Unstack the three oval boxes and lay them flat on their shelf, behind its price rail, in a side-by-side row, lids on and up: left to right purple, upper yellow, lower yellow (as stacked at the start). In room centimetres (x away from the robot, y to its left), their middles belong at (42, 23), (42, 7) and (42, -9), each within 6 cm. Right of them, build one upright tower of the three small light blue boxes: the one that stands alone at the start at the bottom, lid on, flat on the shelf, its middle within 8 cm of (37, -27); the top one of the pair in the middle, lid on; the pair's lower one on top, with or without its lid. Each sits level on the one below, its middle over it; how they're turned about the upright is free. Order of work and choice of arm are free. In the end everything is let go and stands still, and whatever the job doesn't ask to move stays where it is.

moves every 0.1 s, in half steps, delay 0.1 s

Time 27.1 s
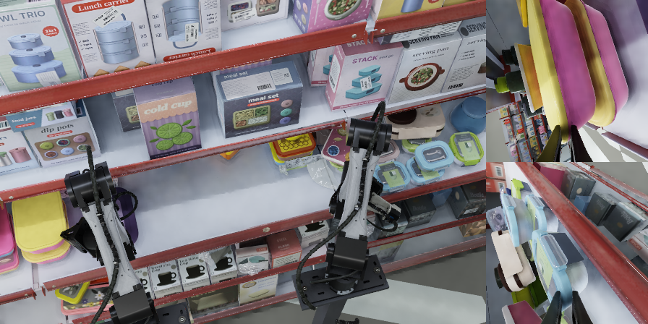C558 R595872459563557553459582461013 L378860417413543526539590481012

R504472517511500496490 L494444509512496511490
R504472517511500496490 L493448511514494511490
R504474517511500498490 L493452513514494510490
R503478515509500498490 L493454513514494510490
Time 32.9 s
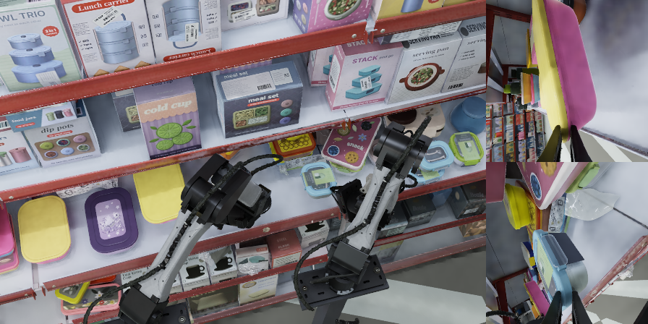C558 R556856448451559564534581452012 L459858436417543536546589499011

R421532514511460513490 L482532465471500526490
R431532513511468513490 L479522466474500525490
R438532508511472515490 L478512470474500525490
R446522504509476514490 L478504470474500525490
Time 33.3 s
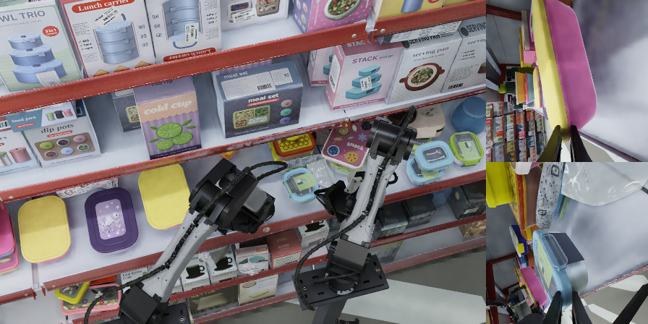C558 R547866450441559555542581458012 L462866436417543535546589498011

R455506506511480515490 L476498470474502525490
R464500506509484514490 L473498467473502527490
R467500502509488514490 L471498464473502527490
R469502499507490516490 L471500466473502527490
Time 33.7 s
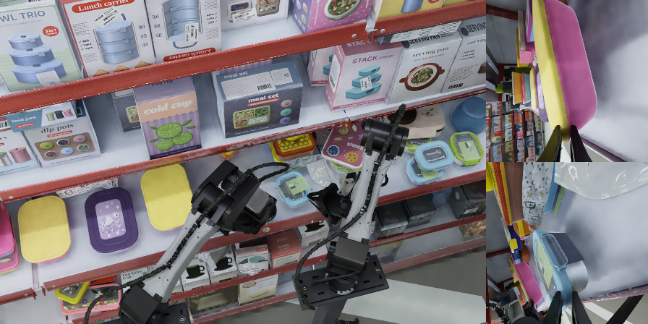C558 R543871452439558553544581462012 L463868436417544535546589499011

R470500495505490515490 L469496466473502527490
R472498495502492517490 L469494466473502527490
R473496500503492515490 L470494468474502525490
R472498497502492517490 L470494468474502525490
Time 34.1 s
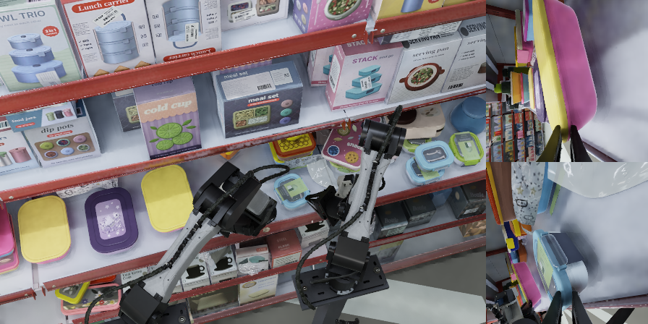C558 R543874452438558553545582463012 L463871436417543535546589499011

R472496495502492517490 L470494468474502525490
R475492494500492516490 L470492468474502525490
R477486494501492515490 L470490468474502525490
R477482494501492515490 L470486468474502525490
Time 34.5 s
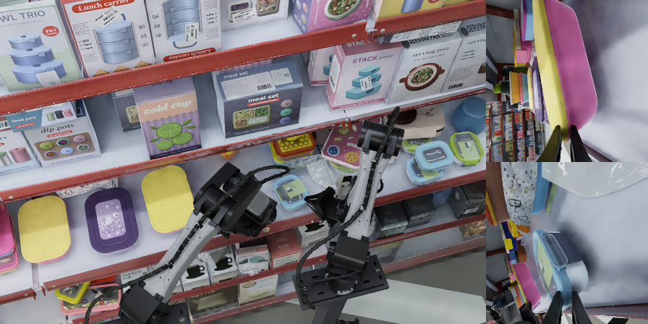C558 R542876452438557553544582464012 L463872436417543535546589499011

R477482494501492515490 L470486468476502525490
R477482494501492515490 L470486468476502525490
R479482495503492515490 L470486468474502525490
R482484496501494513490 L470484468474502525490
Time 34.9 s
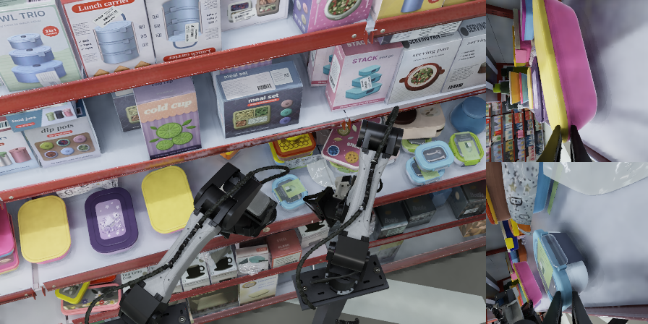C558 R541876452436556553543583464012 L463872436417543535545589498011

R488488497502494509490 L473480473478502524490
R492492498501496506490 L480478479481502520490
R496496499 L483478484486502517490
L488480489489502514490
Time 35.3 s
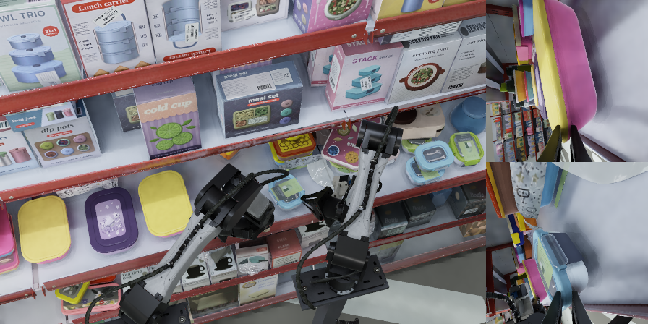C558 R539874451432553552540585466012 L461872433414541532541591492011

L490484491491502510490
L495488497494502507490
L497494497
hold
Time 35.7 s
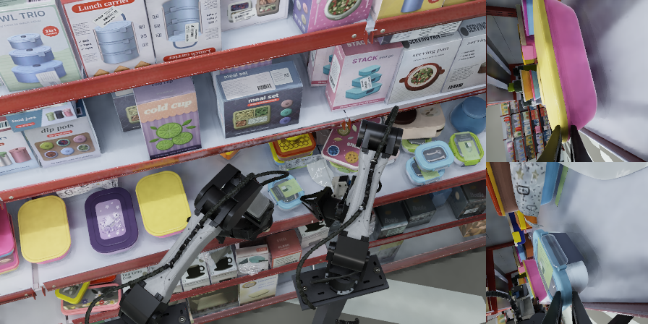C558 R539874451432552551539585465012 L459870432413538531536592488011

hold
R503498503
R503498503
R503498503
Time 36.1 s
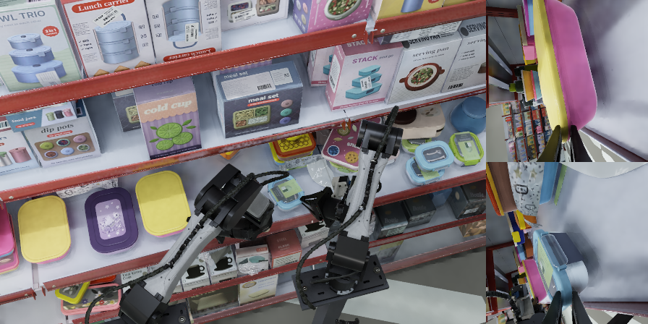C558 R539874451432553551539585465012 L459870432413538531536593488011

R503498505
R503498505
R503498505
R503498503
hold
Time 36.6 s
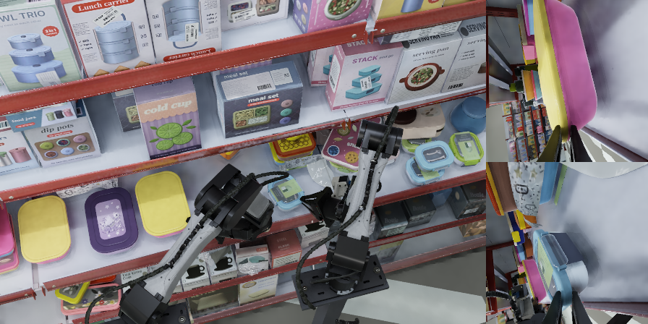C558 R539874451432553551540585465012 L459870432413537531535593488011

hold
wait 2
R500514500 L501508502
R500528500498500500490 L501516502
R500526498496502499514 L501522502
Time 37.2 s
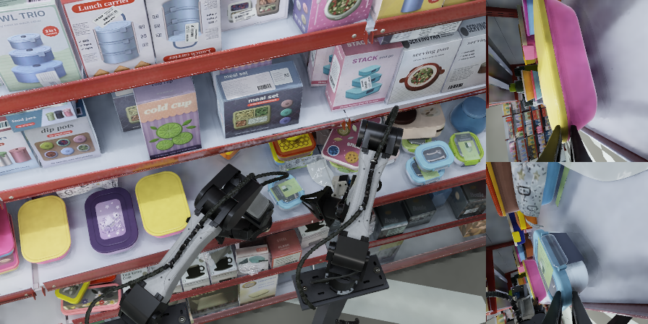C558 R539874452432552551540585466012 L459870432413538531536593488011

R496526489494502501510 L502526500
R496522483494502501517 L500528500498500501514
R496522481491502502508 L500524500498500501510
R512506468491502502506 L500518500498500501523
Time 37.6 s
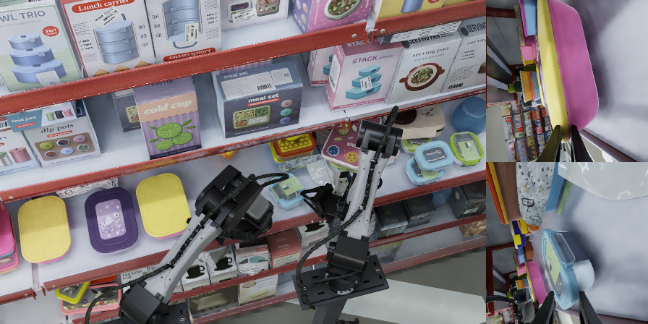C558 R540875454432551553541586469027 L459872432413537532535593488017

R527488457491502502500 L499518498498498500514
R548474452490512500505 L497518493496498499508
R565458460494522499500 L498520491
R549466475497518497500 L498520491
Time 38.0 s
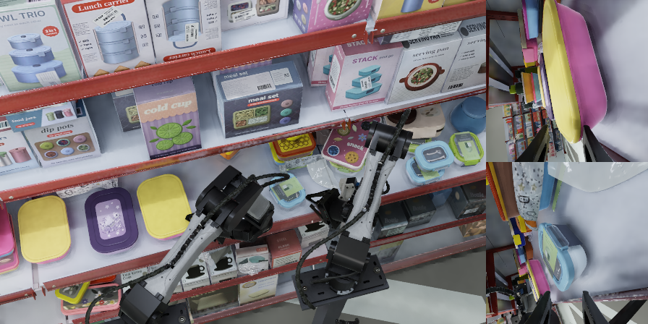C558 R545872449435553554539585464033 L460872433413536533534593489035

R549472477495524497500 L503512480
R555472476493532496500 L507500471
R544480480492528498500 L506496473
R564480490495536495500 L499488461497496495500
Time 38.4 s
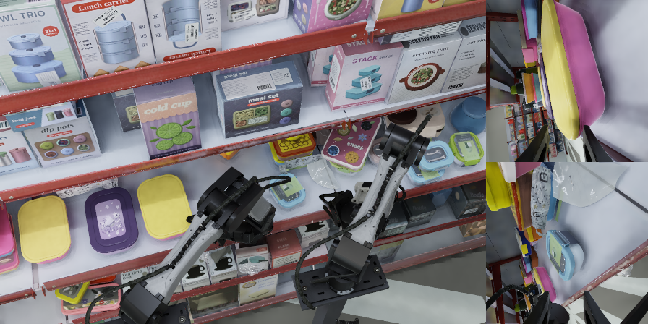C558 R553866446443554562534584458034 L460873432413535534533594487035

R576480500495540495500 L490480456497494493500
R564484501495534495500 L492478465500492490500
R573484503495538495500 L488476474504494482500
R579490506495540497500 L479476475507494477500
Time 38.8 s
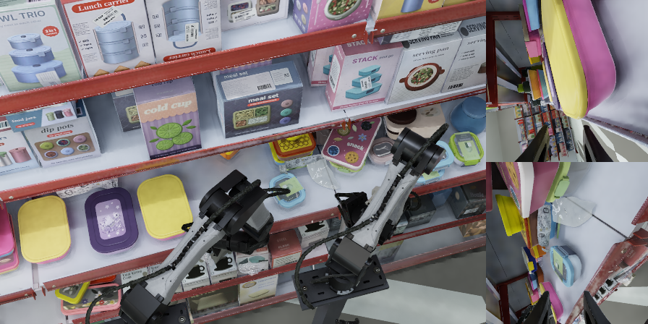C558 R563862445455555571528584452034 L457870425412533534528594482035

R567492504495534497500 L479482476505494479500
R578494510495538497500 L467492484506496477500
R583494515494540499500 L454500487504498476500
R577496514496536499500 L449500488501498478500
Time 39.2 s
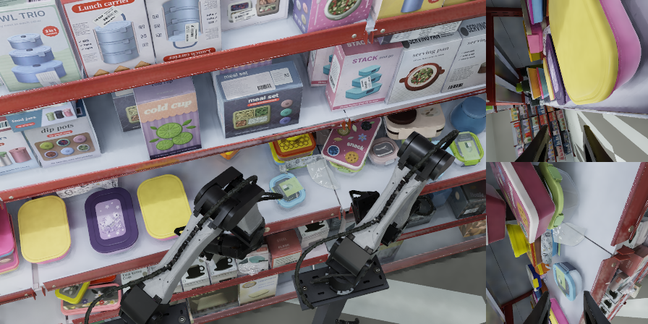C558 R573861446468556576520583448034 L451866419414536535531593481035

R587494514496542499500 L448502496504500476500
R592494520497544497500 L453504507508504473500
R584494518497540497500 L459500509508504475500
R588492521499542498500 L456500514507506477500
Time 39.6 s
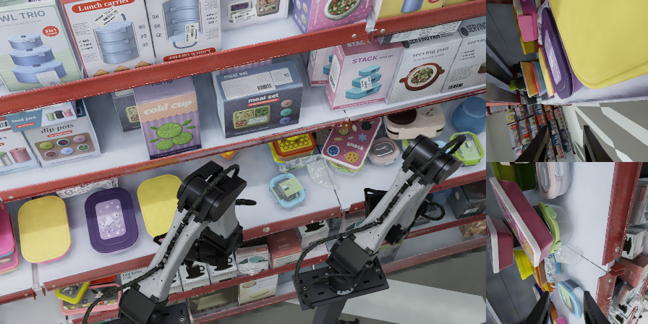C558 R583860448481557580509582444034 L438865413415541533535591477035

R592492520499546498500 L454502522510508476500
R582492517499542498500 L460502521509508478500
R580494519499544496500 L455502524509510478500
R578494518499548496500 L455504533512512476500
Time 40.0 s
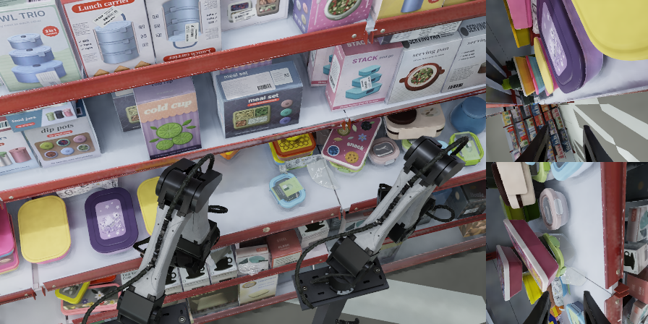C558 R593860450495557582500582443034 L426864408417546531539588474035

R570496517499544496500 L465500537514514475500
R563498519499546498500 L458498539514514475500
R557502522499548498500 L456498547515518473500
R547506519499542498500 L465500551516518475500
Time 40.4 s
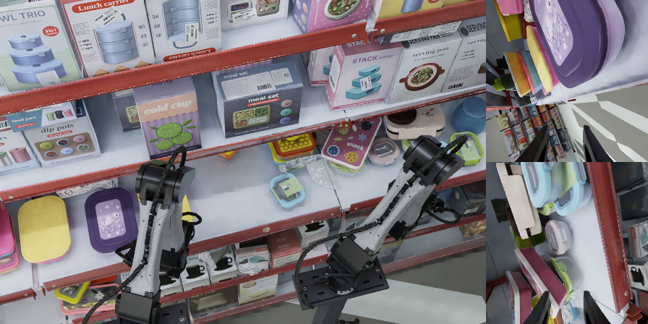C558 R602859453511557581490582443034 L415865405419551530543585471035

R548508515500546498500 L454500545514520477500
R551512512499550498500 L450500539511524478500
R545512509499546498500 L458498539513524478500
R547510511500548498500 L450494539515524481500
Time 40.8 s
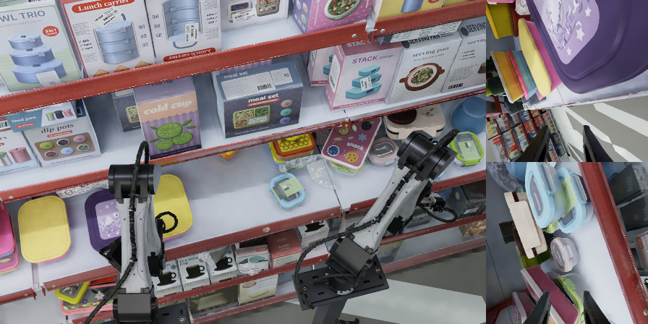C558 R606859457524557578481582446034 L404866405423558528550581470035

R551510510500552498500 L448492545514528483500
R546512507500548498500 L457490543514528485500
R546512507499546498500 L457490541515526487500
R543514502499546498500 L467492546515528489500
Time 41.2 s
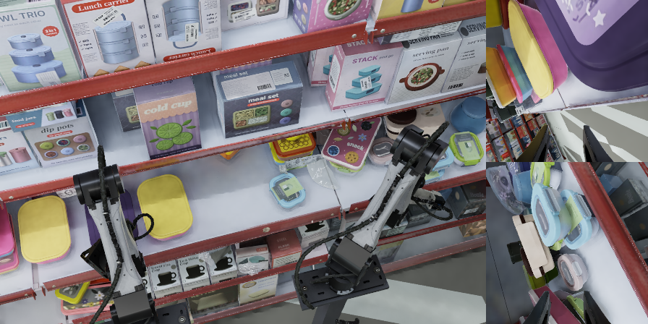C558 R611859461538556573473583451034 L393868403428563528555577468035

R541516499496544499500 L470490548516526492500
R532520493496538501500 L472488547518522494500
R529528490494530501500 L480486549519520496500
R527530490494524501500 L488488549519518498500
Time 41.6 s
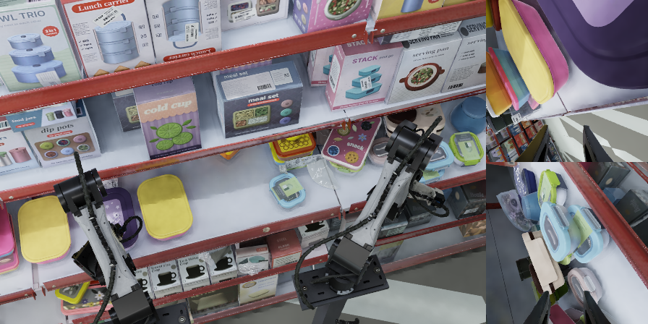C558 R616858464550554568467584457034 L388869403432567530556574464035

R522532493494518499500 L491488547519516498500
R520530494496516499500 L490490541518514500500
R517528496496514499500 L489490537518512500500
R517526498496514499500 L490492535518512500500
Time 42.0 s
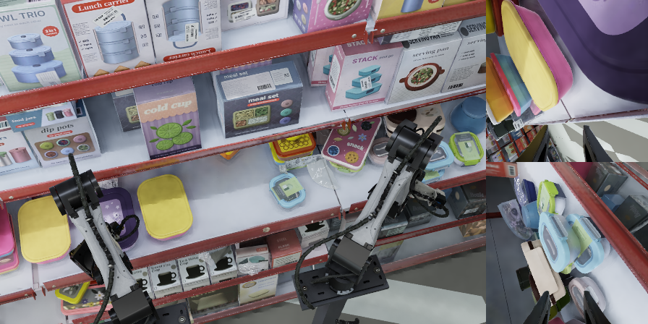C558 R619860465553554565465584459034 L386870406433567533556574463035

R517522498497512497500 L489488537520512501500
R512522495496510499500 L491482537520512501500
R507522489494510499500 L496480536520510501500
R505520487494510501500 L498478536520510501500
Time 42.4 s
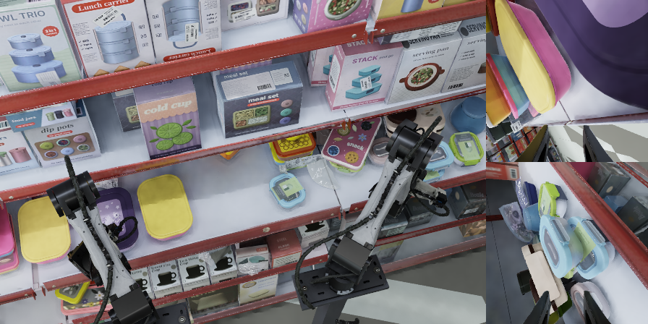C558 R620861466555553565465585460034 L385872406433567533555574462035

R505518487494510499500 L498478536520510501500
R505518489496508499500 L498478536520510501500
R505518489496508499500 L498480533518508500500
R502516490496508499500 L498482526514506501500
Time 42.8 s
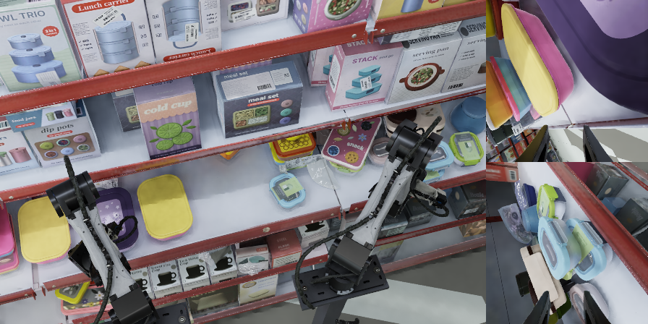C558 R621862466556554564465584460034 L385871407434566536555575463035

R503506495 L498486518510504500500
L497490512506502501500
R504498501 L497494505
L498496501
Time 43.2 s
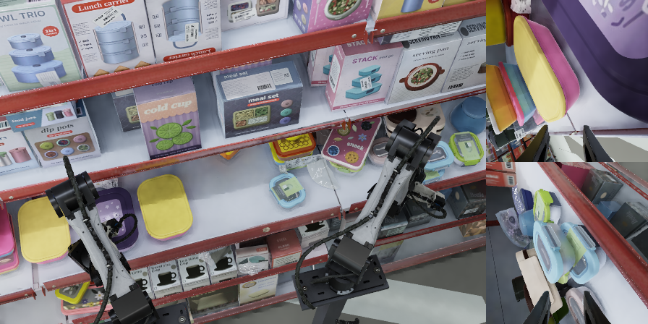C558 R621863465558554561464584460034 L385870410435564541554577466035

hold
hold
hold
R509506512502498499500 L487510503500504500500
R519512525505500497500 L474522504502506500500
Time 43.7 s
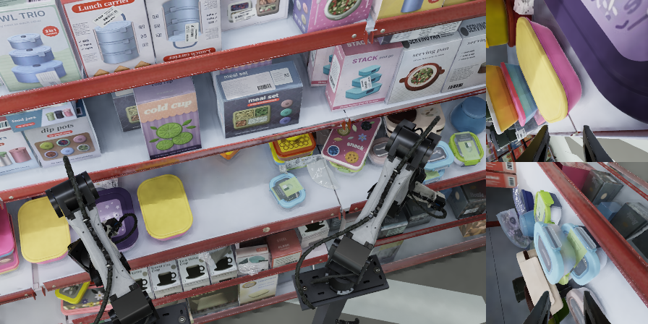C558 R621863465558554561464584460034 L384869410435564542554577466035

R519510525 L476522505502506500500
R519508523505500497500 L485528505500508500500
R516506518 L492524508500508500500
R518508519504500499500 L489524510502508500500
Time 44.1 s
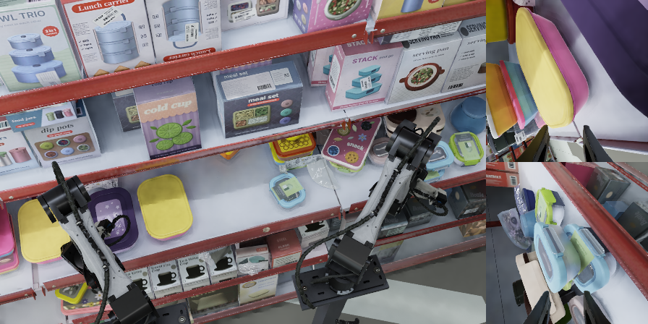C558 R624865469559552562465586462034 L379872411435562543553578467035

R515508514 L490522506500506498500
R512510509502500500500 L493520503500504498500
R510510509 L497518505
R510510509502500500500 L499522506500502498500
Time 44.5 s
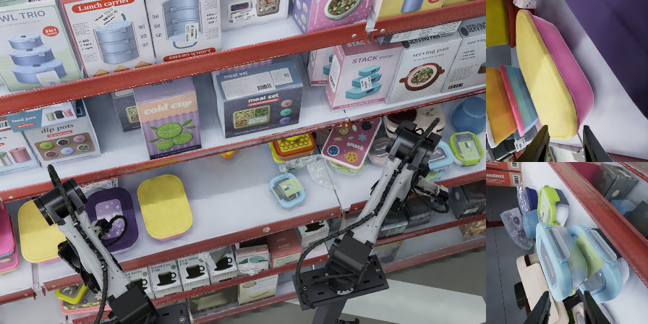C558 R626866472560549563466587464034 L377873413435560546551580468035

R512510509 L497522503
R511510507502500500500 L498522501
R508506502 L500518498
R506504499 L505516495
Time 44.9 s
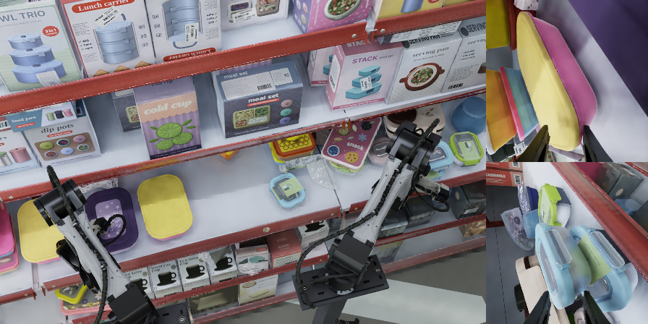C558 R627867474560548564467588465034 L375874415434559547550581469035

R505502497 L506518493
R505502497 L508518494
R505502497 L508516494
R505502497 L508516492
R505502497 L508516494
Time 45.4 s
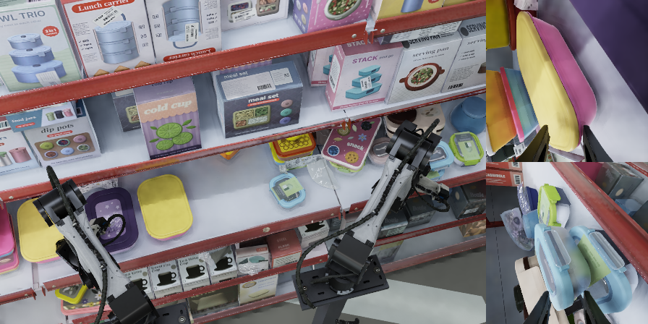C558 R627867474560548564467588465034 L375875415435559547550580469035

L506512493
L503506497
hold
hold
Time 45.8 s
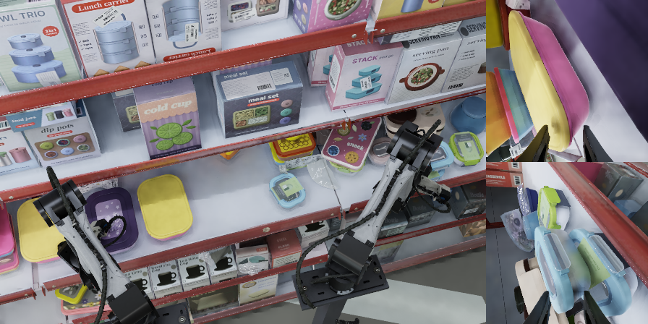C558 R628867474560548564466588465034 L376876414436561546552579468035

hold
hold
R500500498500500500492 L498498500501500502491
R503502497498502500492 L496500499501498502491
R503502497498502500489 L496500501501498502489
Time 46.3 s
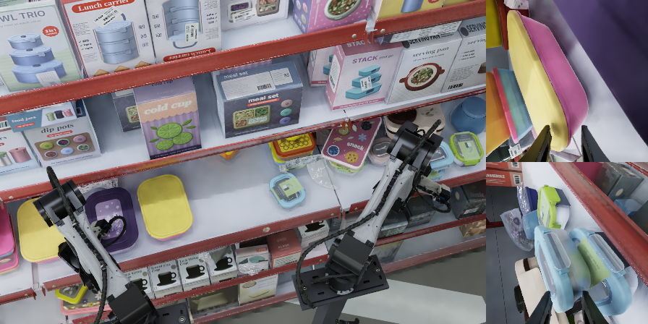C558 R628867474560548564466588465029 L376876414436561546552579467029

R503502497500502500494 L496498501501498502493
R502502499500500500493 L498498501501498502492
R502500499500502500495 L498502500500500500495
R504500499500500498492 L498502500500500500492
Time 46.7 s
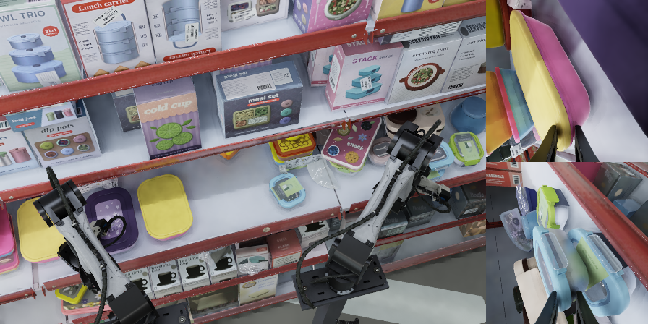C558 R628868474560548564466588465019 L375876414435560547551580468019

R502502499498500500493 L500504500500500500493
R502502499498500500492 L500504498500500500490
R499506498498500500495 L500506498498498500492
R499506498498500501488 L500506498498498500485
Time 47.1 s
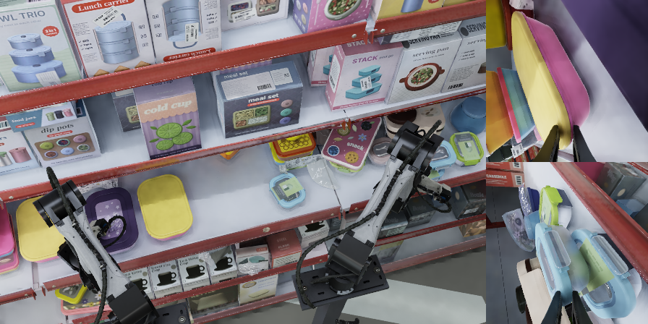C558 R629867474560547564467588466013 L375876415435559547550580469016

R499506498498500501489 L500506498498498500485
R499492498498500501489 L501482496500500502485
R499478496 L503460497501502504490
R497468495 L503430497502504511490
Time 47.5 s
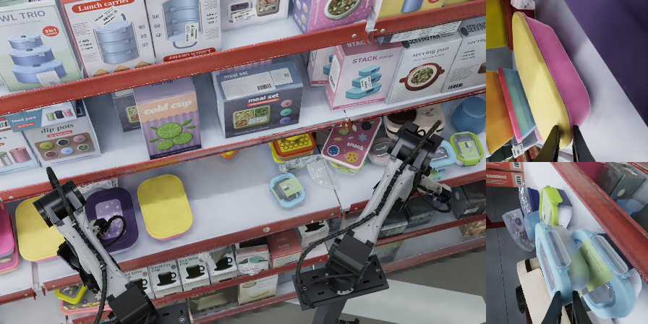C558 R629867474560547564467588466013 L375876415434559547550581469015

R497458495 L500404502505504515490
R500458500 L491408512508504516490
R503462507 L482400524515502522490
R506464510505500495490 L477400527517502523490
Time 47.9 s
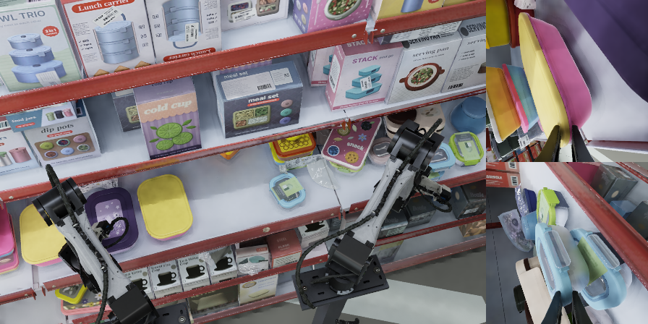C558 R627866472559551563465586463013 L378870411436561546550579464013

R506464510505500495490 L480400524517502523490
R506464510505500495490 L478400526517502523490
R506464510505500495490 L477412527517500523490
R505466512505500495490 L474414531519500523490
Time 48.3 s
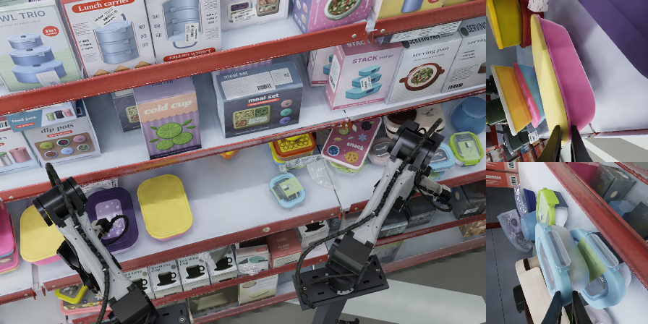C558 R627866472559552562464586462013 L378864410435560546548580463012

R507468512508500494490 L475416529520500521490
R507472512508500494490 L477416527520500521490
R506480510505500495490 L477412527522500522490
R504486507505500495490 L477412527522500522490
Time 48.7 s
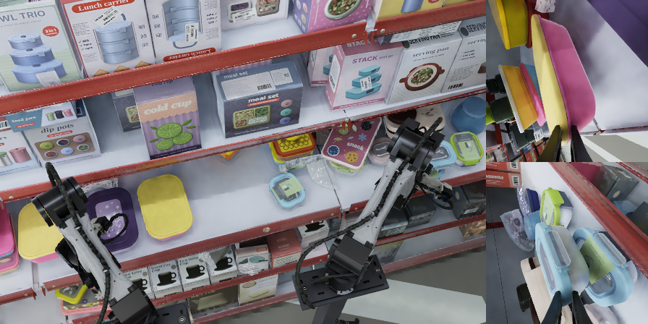C558 R628864473559551563465586463013 L378862411434559547546581463012

R503488507505500497490 L477414527522500522490
R503490505 L477416529522500522490
R501494504 L477424529520500521490
R501496502 L477428527520500521490
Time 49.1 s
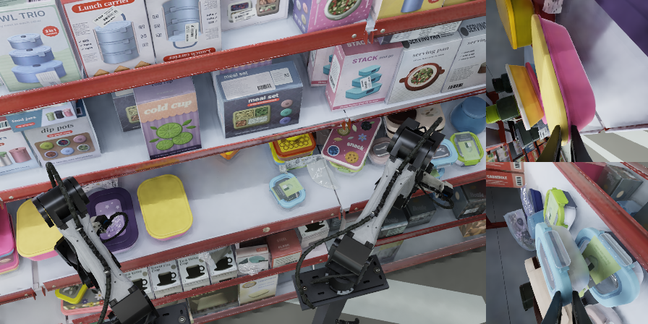C558 R628862473560549563466587464013 L378859411434558547545582464012

R501496502 L478432526520498519490
L478432526520498519490
L478432526520498519490
L479436526520498519490
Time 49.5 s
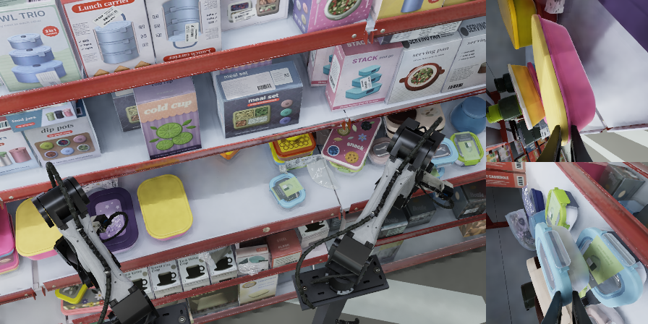C558 R628862473560549564466587465013 L377858411433557548544582464012

L482446524517500516490
L490462516514500511490
L493478511509500506490
L497486505505500503490
